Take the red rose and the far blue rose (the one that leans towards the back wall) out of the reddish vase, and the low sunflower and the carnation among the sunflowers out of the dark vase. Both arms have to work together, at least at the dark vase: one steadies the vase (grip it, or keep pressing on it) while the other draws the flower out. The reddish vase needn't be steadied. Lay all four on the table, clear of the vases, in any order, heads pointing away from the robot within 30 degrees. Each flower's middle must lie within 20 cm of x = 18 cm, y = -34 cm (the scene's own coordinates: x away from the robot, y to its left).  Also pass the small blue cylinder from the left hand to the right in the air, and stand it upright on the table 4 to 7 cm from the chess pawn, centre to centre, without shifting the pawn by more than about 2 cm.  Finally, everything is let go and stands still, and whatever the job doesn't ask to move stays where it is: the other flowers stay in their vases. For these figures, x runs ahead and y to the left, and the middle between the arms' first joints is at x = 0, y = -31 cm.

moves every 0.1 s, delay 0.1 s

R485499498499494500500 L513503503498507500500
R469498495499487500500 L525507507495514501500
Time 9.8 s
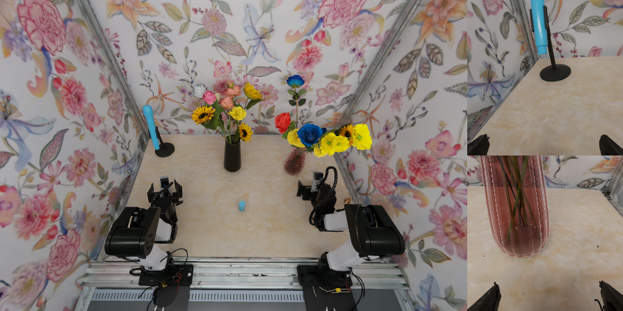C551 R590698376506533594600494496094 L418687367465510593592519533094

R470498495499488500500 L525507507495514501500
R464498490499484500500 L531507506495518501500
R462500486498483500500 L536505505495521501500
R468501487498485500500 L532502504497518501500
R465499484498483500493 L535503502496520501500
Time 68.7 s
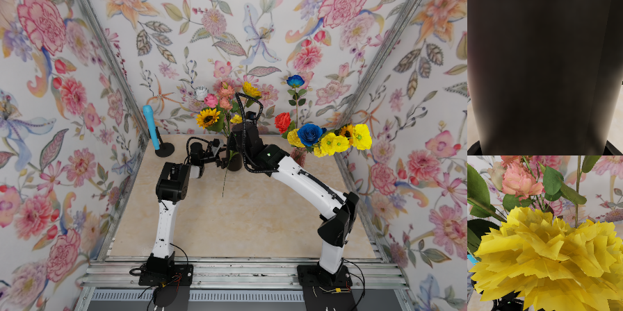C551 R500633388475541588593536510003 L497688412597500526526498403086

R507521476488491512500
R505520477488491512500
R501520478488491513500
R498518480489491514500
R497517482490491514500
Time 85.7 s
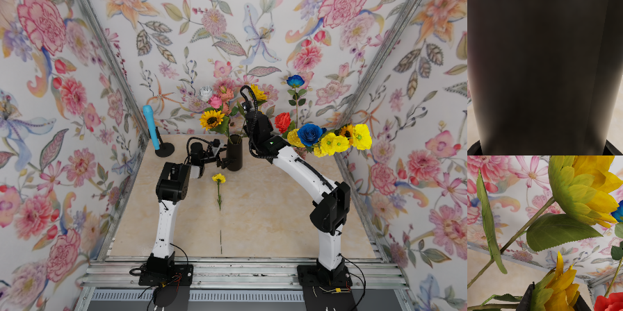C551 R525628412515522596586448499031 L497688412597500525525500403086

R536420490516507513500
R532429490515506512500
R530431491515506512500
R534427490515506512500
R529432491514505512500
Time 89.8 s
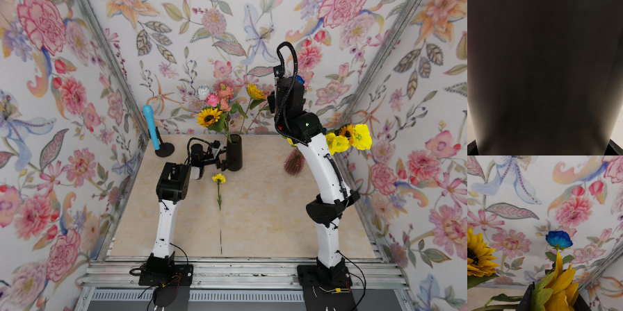C551 R542594407519513597591462487031 L497693412596504526527493404093

R470526488489492496500 L495477500507501498500
R472530487488492495500 L488477498508501498500
R469534484486491495500 L484478495507501498500
R475527487489493496500 L485478495507501498500
R477531485488493496500 L481475495507501498500
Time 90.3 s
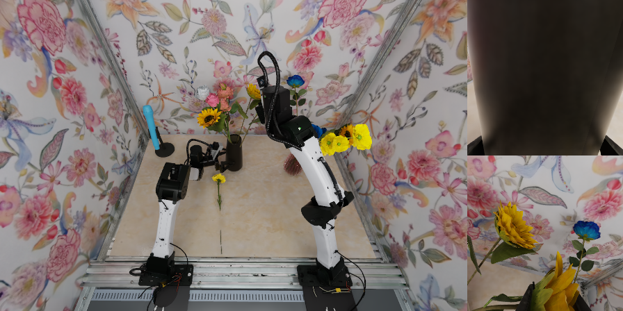C551 R530602402509525596589455504031 L494696411596504527527491404093

R478534483487493496500 L478469495509501498500
R478537481485493495500 L475467494510501498500
R481532474485492496500 L468465493510501498500
R485530472485493497500 L464463492511501498500
R489534476484494496500 L467464492511501498500
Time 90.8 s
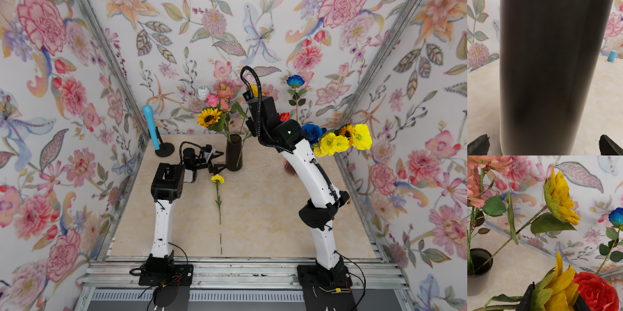C551 R521615397502541591584450521031 L485698409596505527527489404093

R494535475483495496500 L464465493511500499500
R497535474482495497500 L462466493511499499500
R498534477483496497500 L466467494510499500500
R501535477482497497500 L462468497511496500500
R502535478482497498500 L460469499510494500500
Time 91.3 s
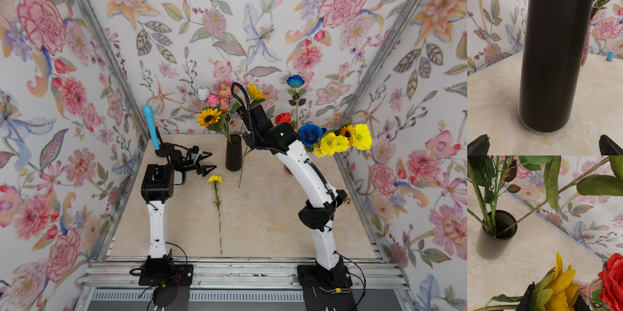C551 R519630390500560580579451537031 L470696407595503530530489405093

R502536480482498498500 L462470500510493501500
R502542482481498497500 L474470501510496501500
R501542483480498498500 L488470500510498501500
R501544486481498498500 L498471500510501501500
R499547488480499498500 L499472499510501501500
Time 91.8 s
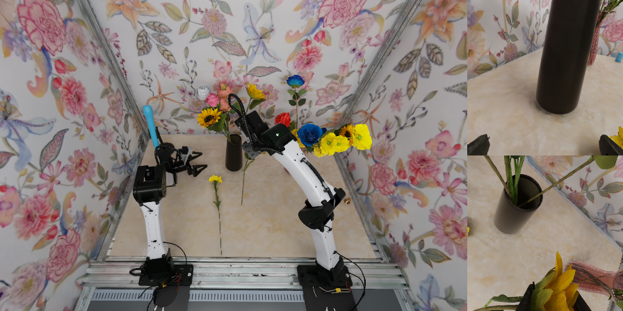C551 R518643384498575566576459550031 L459695407593503537537489408093

R497552488479499497500 L500472500510501501500
R494551488479498497500 L500472500509501501500
R491552486479497497500 L501475500508501501500
R490550484480497498500 L500483500506501500500
R488548483481497498500 L500493501
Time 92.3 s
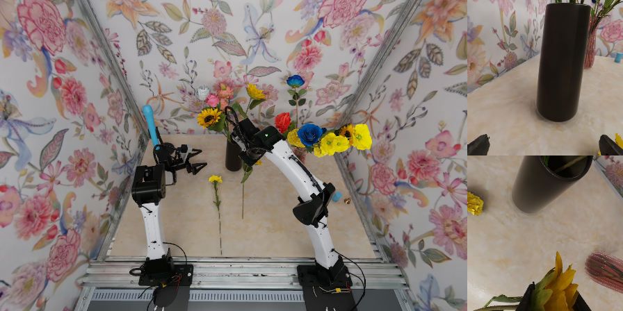C551 R515661382498588547573469561031 L459689406593501536536497407093

R492535485485498498500
R490538483485497497500 L500503502
R488540480485496497500 L500504502
R485542477484495497500 L499504502
R488536480486496497500 L500504502
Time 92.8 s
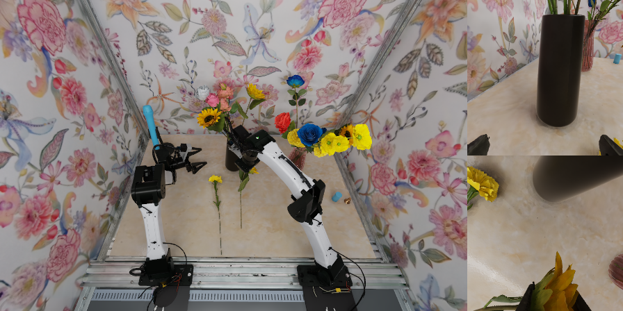C551 R512673378498595532571479568031 L460687406593500536536499407093

R485539478486495497500 L500505501
R485541475485494496500 L500506501
R484544472485493495500 L499506501
R487537477487494496500 L500505501
R489539476488495496500 L500504500
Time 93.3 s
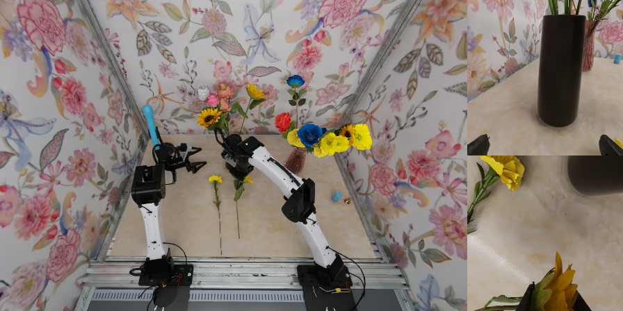C551 R505688372498599517566489575031 L459687407593500536536498407093

R491537477490495496500 L500502500
R492537478490495496500
R491532480492495497500
R493529485494496498500
R498528488495497498500
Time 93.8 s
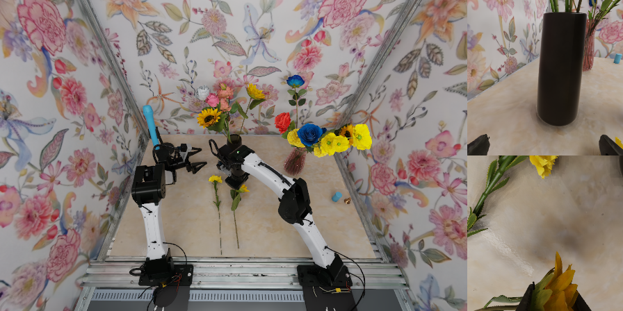C551 R502697367499600509563493578031 L459688407593500536536498407093

R500525491496497498500
R500519493497498498500
R499514494498498499500
R500514493498498499500
R502515492497498498500
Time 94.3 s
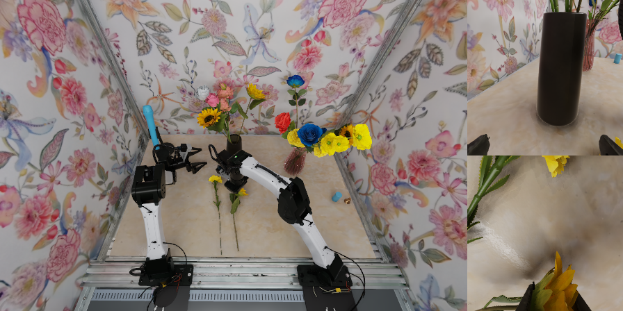C551 R501705366499600507562494578031 L459688407593500536536498407093

R502513493498498498500
R501509494
R501507494498498498500
R501504494498498498500
R501503494499498498528
